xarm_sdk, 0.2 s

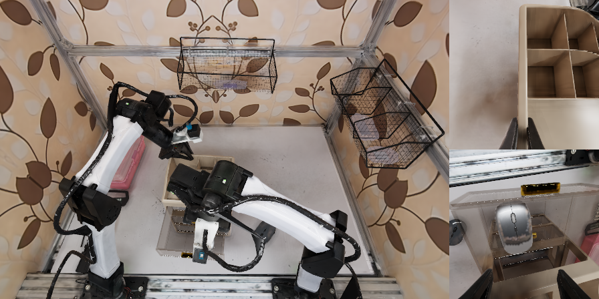R 121 3 269, 10 21 -97, 12 97 22, 69. L 334 65 278, -5 -63 -77, -100 7 0, 9. Camera -129 -58 883, 63 1 -78, 1 -100 -1
right.set_servo_cartesian([121.0, 2.5, 268.7, 167.1, 4.0, 171.8])
right.set_gripper_position(635)
left.set_servo_cartesian([334.5, 64.8, 278.5, 179.9, -39.4, -94.1])
left.set_gripper_position(83)

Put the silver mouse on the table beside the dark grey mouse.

right.set_servo_cartesian([131.0, 7.3, 264.9, 166.5, 4.5, 171.7])
right.set_gripper_position(648)
left.set_servo_cartesian([334.5, 64.9, 278.5, 179.9, -39.5, -94.1])
left.set_gripper_position(26)
